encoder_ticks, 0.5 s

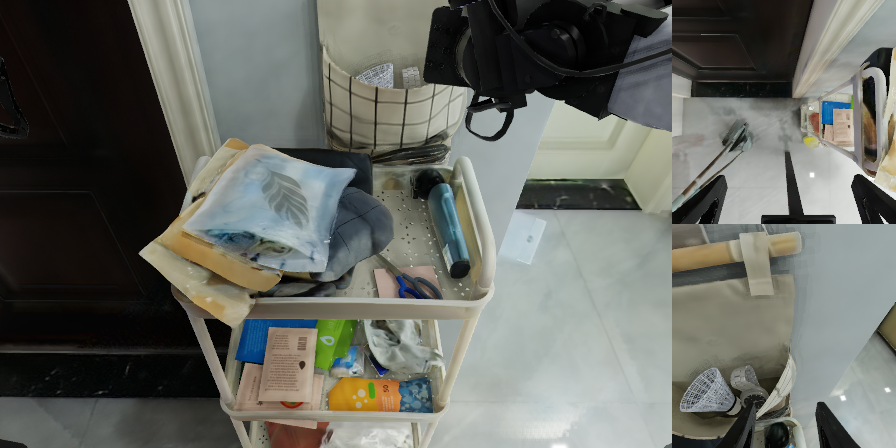R joints 34 83 78 -27 39 22, 401 -149 233, 90 -14 -41, -17 -99 -2, 46. L joints 14 76 97 -85 7 11, 269 333 221, 46 -2 -89, 1 -100 2, 95. Camera -83 -7 470, 69 1 -73, 1 -100 0
2435,2990,2939,1743,2488,2296,46,2206,2912,3154,1085,2133,2172,95

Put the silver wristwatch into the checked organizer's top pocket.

2430,2930,2902,1722,2484,2288,46,2206,2912,3154,1085,2133,2172,95
